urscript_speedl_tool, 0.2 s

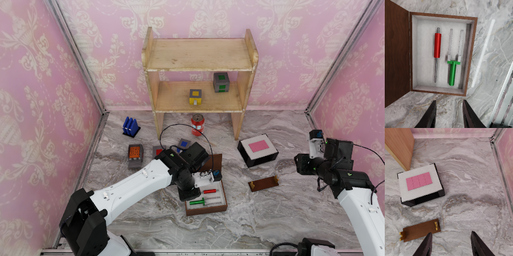R 399 684 416, 0 71 71, 100 1 -1, 49. L -2 743 319, 23 97 8, 21 3 -98, 34. Camera 883, 0 77 64, 100 1 0

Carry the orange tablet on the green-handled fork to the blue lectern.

speedl(in_tool([0.000, 0.000, 0.000, 0.00, 0.00, 0.00]), a=5) # right
rq_move(121) # right
speedl(in_tool([0.012, 0.011, 0.028, -0.03, -0.01, 0.12]), a=5) # left
rq_move(163) # left
